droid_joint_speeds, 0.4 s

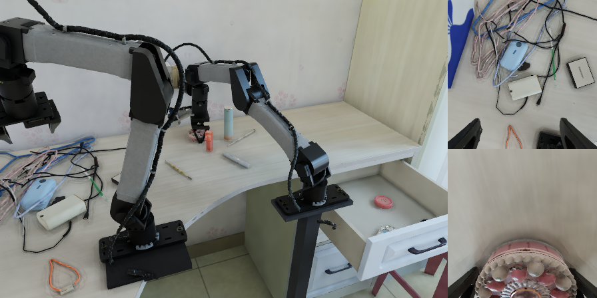R joints 20 154 144 -78 -2 -59, 480 -41 13, 1 5 -100, 98 -19 0, 91. L joints 69 72 83 -84 24 52, 147 426 263, 47 11 -87, 24 -97 1, 81. Camera -614 244 605, 82 -29 -50, -33 -94 0

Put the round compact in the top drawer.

[0.00, -0.02, -0.03, 0.02, -0.01, -0.01, 0.28, 0.00, 0.00, 0.00, 0.00, 0.00, 0.00, 0.12]
